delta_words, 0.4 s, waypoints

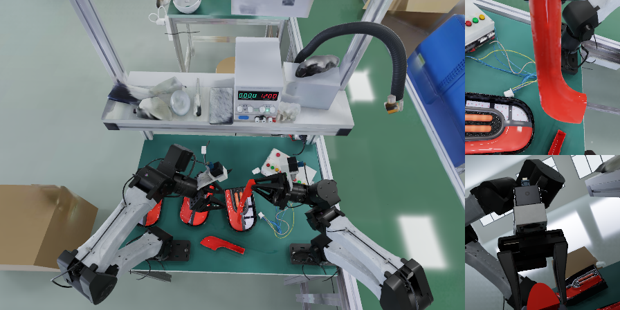R 72 669 288, -98 -17 12, 4 42 91, 18. L -30 720 265, 82 56 -10, 10 -31 -95, 55. Camera 971, 1 86 50, 100 -1 0

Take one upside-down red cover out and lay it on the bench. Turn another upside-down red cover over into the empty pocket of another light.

R left 4 down 9 near 4 ccw 1 close 6 L right 7 up 22 away 12 tipnear 4 ccw 2 tipright 13 close 1
